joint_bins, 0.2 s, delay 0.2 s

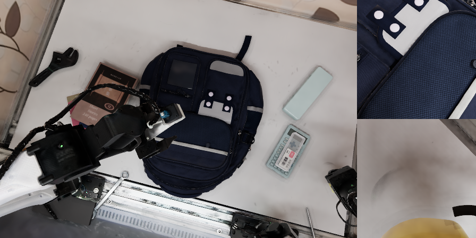R joints -37 71 39 -38 2 8, 202 -465 70, 26 -24 -94, -71 -70 -1, 51. L joints -48 67 53 -32 2 2, 221 49 198, 43 -55 -72, -78 -62 0, 65. Camera 154 1 749, 16 4 -99, 24 -97 0

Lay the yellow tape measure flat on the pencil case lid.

148 134 126 149 134 141 129 128 128 128 128 128 128 177
